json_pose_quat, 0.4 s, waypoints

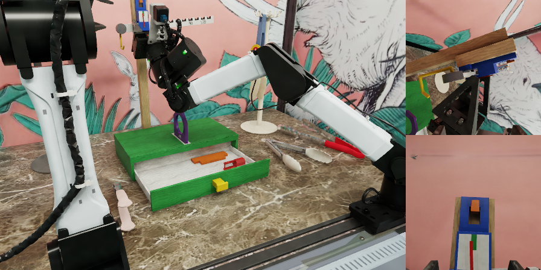R 499 94 381, 76 7 65, 7 -100 2, 54. L 454 201 407, 55 -81 -20, -20 -36 91, 53. Camera -320 291 410, 84 -37 -38, -40 -91 0
{"right": {"position": [0.499, 0.094, 0.381], "rotation": [0.028, -0.417, -0.023, -0.908], "gripper": 0.054}, "left": {"position": [0.454, 0.201, 0.407], "rotation": [0.559, 0.769, 0.085, 0.299], "gripper": 0.053}}

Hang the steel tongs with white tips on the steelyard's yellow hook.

{"right": {"position": [0.475, 0.092, 0.366], "rotation": [0.030, -0.431, -0.014, -0.902]}, "left": {"rotation": [0.559, 0.769, 0.084, 0.300]}}
